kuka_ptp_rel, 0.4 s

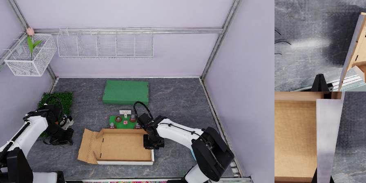R joints 41 89 53 -54 -1 41, 186 -139 30, -1 2 -100, -2 -100 -2, 8. L joints 7 77 52 -68 15 6, 196 282 78, -3 -26 -97, 2 -97 26, 0. Camera -128 -54 864, 65 -1 -76, -1 -100 0

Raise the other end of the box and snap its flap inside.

R: PTP_REL {A1 0.00, A2 0.00, A3 0.00, A4 0.00, A5 0.00, A6 -0.10}
R: GRIP(0.0)
L: PTP_REL {A1 4.22, A2 4.83, A3 -3.88, A4 4.99, A5 8.08, A6 5.60}
L: GRIP(15.0)
